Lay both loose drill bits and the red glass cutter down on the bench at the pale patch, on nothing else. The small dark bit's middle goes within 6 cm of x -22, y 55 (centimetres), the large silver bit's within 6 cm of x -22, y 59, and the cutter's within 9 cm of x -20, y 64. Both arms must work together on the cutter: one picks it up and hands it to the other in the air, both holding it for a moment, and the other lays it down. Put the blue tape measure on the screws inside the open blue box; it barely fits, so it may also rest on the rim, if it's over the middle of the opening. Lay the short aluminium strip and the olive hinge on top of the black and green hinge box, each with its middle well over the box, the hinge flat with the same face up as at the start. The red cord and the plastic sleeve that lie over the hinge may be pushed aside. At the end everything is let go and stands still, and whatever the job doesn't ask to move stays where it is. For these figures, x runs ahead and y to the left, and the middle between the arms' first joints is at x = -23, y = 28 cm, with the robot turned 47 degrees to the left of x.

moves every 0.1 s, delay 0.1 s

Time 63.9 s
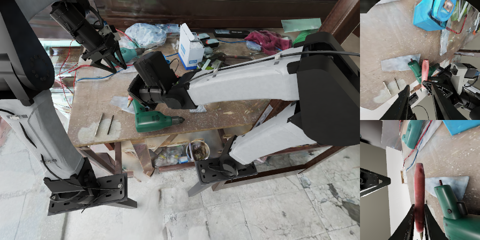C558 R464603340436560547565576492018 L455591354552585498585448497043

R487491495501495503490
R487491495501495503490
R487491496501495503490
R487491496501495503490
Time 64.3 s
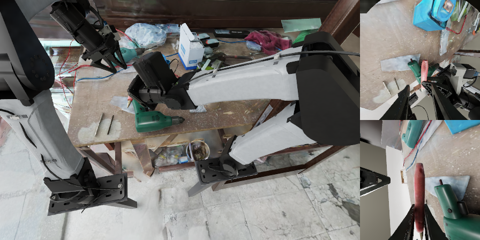C558 R463603340435560547565576492018 L455591354553585498585447497043

R487491496501495503490
R487491496501495503490
R487491496501495503490
R489491496501496502490
R491491498501497502490
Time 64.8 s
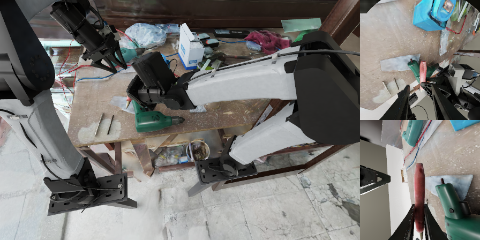C558 R462603340434560545565576493018 L455591354553585498585447498043

R495494499
R497496500
R498497500
R498497500
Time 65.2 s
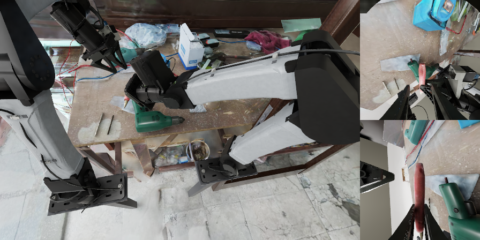C558 R461602339432559544564577495018 L455591354553585498585447498043

R498497500
R498497500
R498497500
R498497500
R498497500
R498498501
R499499500
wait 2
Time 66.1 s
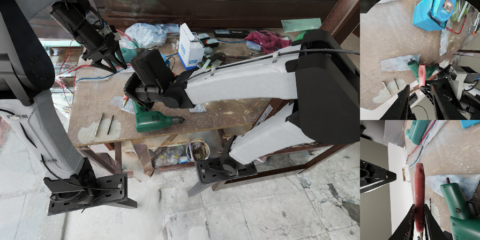C558 R460601339432559544564577495018 L455591354553585498585447498043

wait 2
L506507499
L511514498
L510512497
L509509496
L507507498
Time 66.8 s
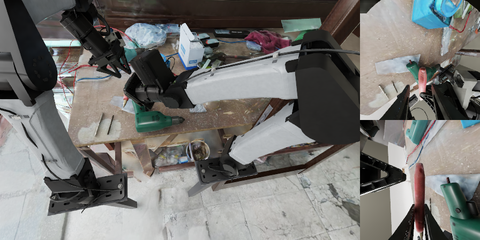C558 R460601339432559544564577496018 L458596353553585496585447498043

L508506497
L508502497
L507499498
L504496498503499500500
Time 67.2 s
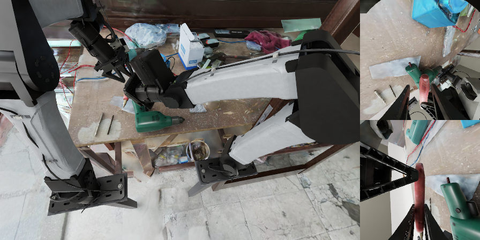C558 R460601339432559544563577496018 L460601353553585495585447498043

L503495498503499500500
L504495499503499500500
L505495499504499500500
L505495499504499500500
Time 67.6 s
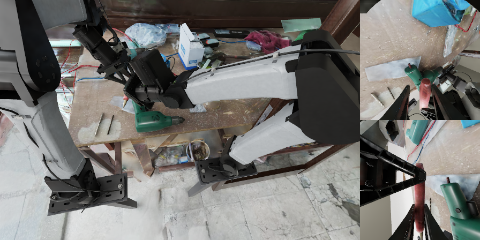C558 R460601339432559544563577496018 L462603353553585494585447499043

L503492498504499500460
L501490499504499500460
L498490500504499501481
L496491500504499502481
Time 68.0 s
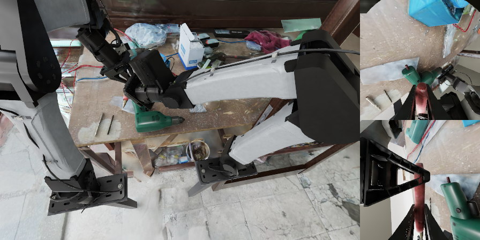C558 R460602339432559544564577496018 L464604352554584494584446499020

L496491500504499502481
L496491500504499502490
L496491500504499502490
L496491500504499502490
L497491500503499502490
R502500501 L497492500
R502502501 L499494500
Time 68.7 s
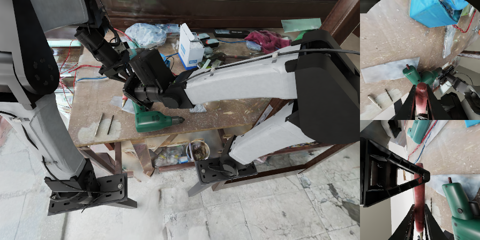C558 R459601339431558544563578497018 L463603352553585496585447499020

R503503501 L499496500
R503503501 L499496500
R503503501 L499496500
R503503501 L499496500
R503503501 L499496500
R503503501 L499496500
R503503501 L499496500
R502503501 L500497500
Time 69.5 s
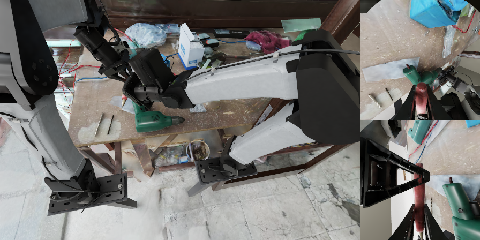C558 R459600339431557544563578497018 L463603352552585497585448499020

R502504500 L500498501
R502504500 L500498501
R502504501
R502504501
R502504500
R502504500
R502504500 L500498501
R502504500
R502504500 L501498501
R502505501
R503505501
R502504500499501499521
R502505500499501499521
R502504500499501499516
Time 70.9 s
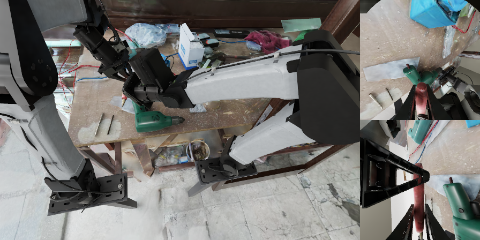C558 R459600339431557544563578497029 L463602352552585498585448498020

R501503500 L500502501
R501503499 L500505501
R500503499 L500504501
R507497495 L500504501
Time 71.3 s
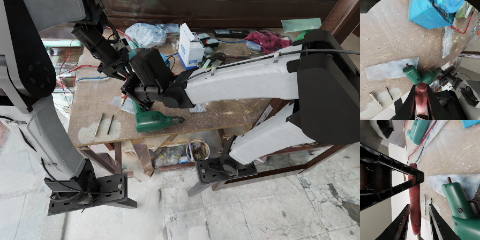C558 R460600339432558545563578495037 L463601352552585499585448498020

R514491490 L501505501
R523482484 L494507499499500502490
R529478481 L486510496499500505490
R524484483 L485510495499500506490
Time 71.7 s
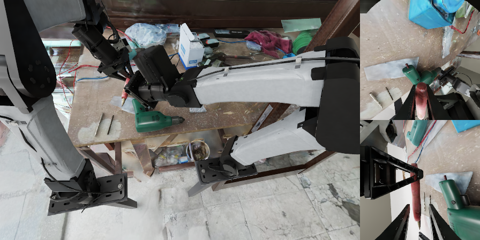C558 R463597337433559545564577494037 L463601352552585499585448498020

R519489484 L473515490499500511490
R518495484 L464519486498500514490
R514499486 L467519488498501513490
R507501490 L464521488499501515490
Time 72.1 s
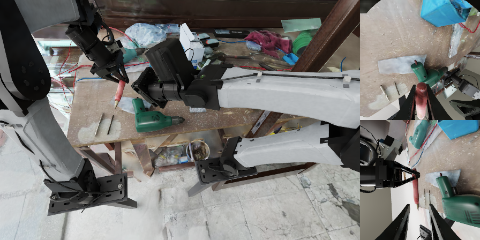C558 R472589333432558546562578494037 L456603350544590499590456500020

R503507493 L461524486499502517490
R502510493500498498500 L460523485499501517490
R502510494500498498500 L457525484498501518490
R502510494500497498500 L457526483498502519490
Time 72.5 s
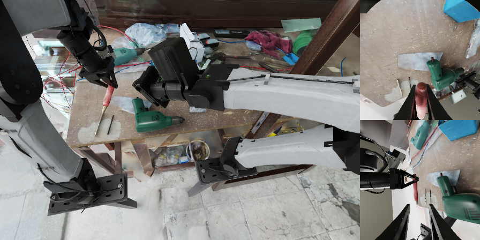C558 R472588332432557546562579494037 L445607347530595501595469500020

R502508494500497498500 L459526483497502518490
R502508494500497498500 L459528483497502518490
R502508494500497498500 L457529483497501519490
R501508494500497498500 L460528482496501518490
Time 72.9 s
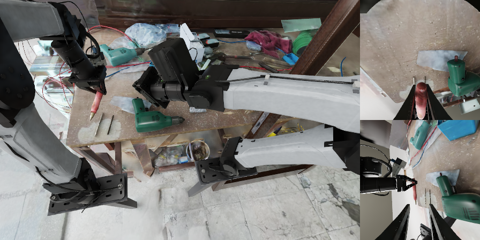C558 R472589332432557546562578494037 L434613344515599503599485501020

R501508494500497498500 L463531482496501514490
R502508494500497498500 L464535483496502510490
R502508494500497498500 L474529484495502506490
R502508494500497498500 L483527485494503504490
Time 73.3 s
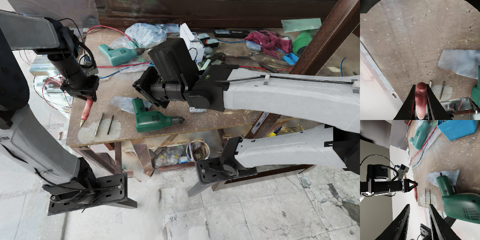C558 R472589332432557546562578494037 L423621341503600504600497502020

R502508494500497498500 L490529488495503502490
R502508494500497498500 L493530488494503502490
R501507495500497498500 L495529487493502501490
R499504496 L496527488493502501490
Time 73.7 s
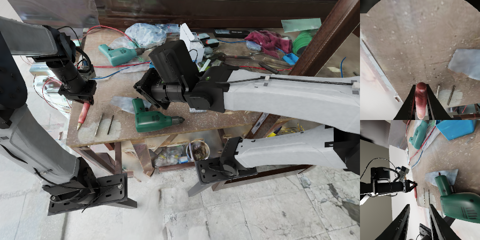C558 R473590332433558546563578494037 L421624341501600506600499501020

R499502496 L497525488493501501490
R498502496 L497522488492501501521
R499502496 L497520488492501500521
R499501497 L497519488493501500516
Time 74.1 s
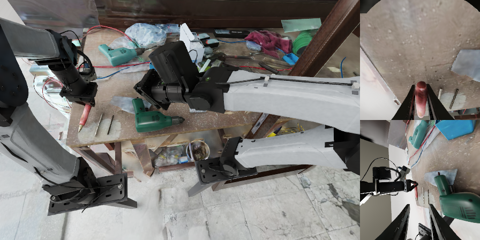C558 R473590331433558546563577495037 L421627341501600505600499501031

R499501497 L497517489493501501500
R499501497 L497517489493501501500
R499501497 L497517489493501501500
R499501497 L497505489493501500500
R499501497 L498493489493501500500
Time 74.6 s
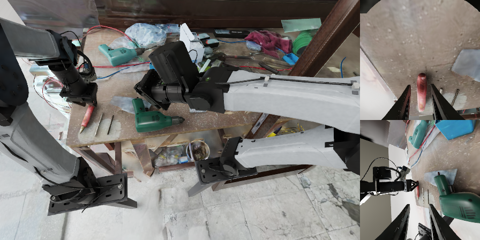C558 R473590331433558545563577495037 L420627340501600504600499501039

R499501498 L497479493496501501500
R499501498 L494470504
R499501498 L494466508503501503500
L494469508503501502500
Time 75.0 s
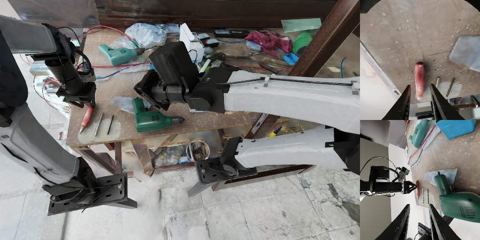C558 R473590331432558545563577495037 L421623336502600497600498500039

L494477507503501502500
L495482505502501502500
L495483504
L495483505502501502500
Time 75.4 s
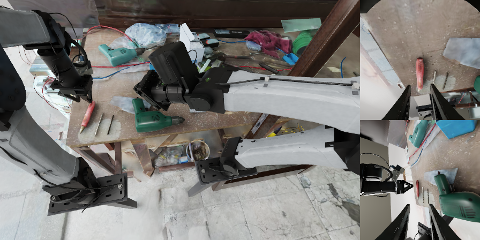C558 R473590331432558545563577496037 L421616337502600497600498500039

L495484505503501502500
L495485504503500502500
L495485504502500502500
L495485504
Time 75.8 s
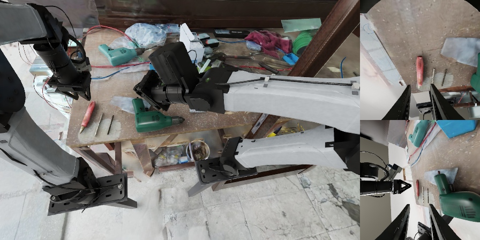C558 R473591330432558544564577496037 L421613337502600498600498500039

L495488505502500502500
L495491504
L496493503
L496493503
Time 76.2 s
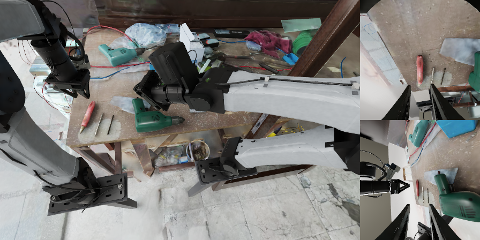C558 R473591330432558544564577496037 L421611338502600498600498500039

L496493503
L496493503
L495493503
L495493503
L496495503
L497496502
L497496502
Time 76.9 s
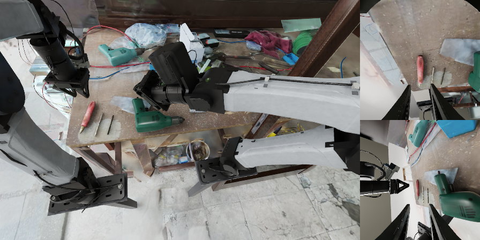C558 R473591330432558544564577496038 L420610338501600499600499500039

L497497502
L497496502
L497496502
L497496502
L497497502
L497497502
L497497501
L497497501
L497497501
L498497501
L498498501
L498498501
L498499501
L498499501
L499499501
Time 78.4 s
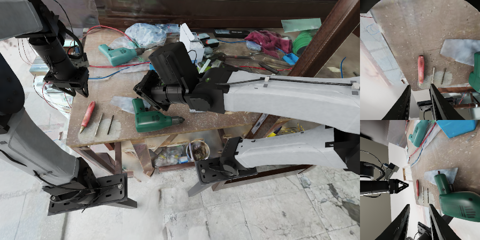C558 R473591330432558544564577496038 L420609338501600499600499500039

L499499501
L499499501
L499499501
L499499501
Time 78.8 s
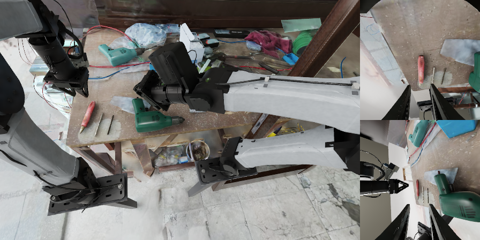C558 R473591330432558544564577496038 L420609338501600499600499500039

hold
hold
hold
hold
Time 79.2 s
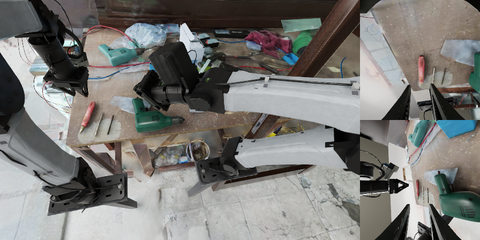C558 R473591330432558544564577496038 L420609338500600499600500500039

done
